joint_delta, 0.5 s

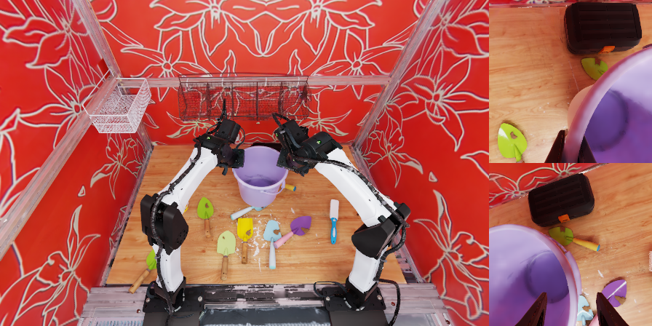R joints 36 107 122 -78 19 50, 374 -100 293, 54 -1 -84, -28 -95 -16, 50. L joints -26 110 112 -61 1 -17, 425 95 240, 46 -23 -86, -19 -97 16, 13. Camera -129 63 894, 64 0 -77, -1 -100 0

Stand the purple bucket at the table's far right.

R500500500500500500501 L499494494507496498487
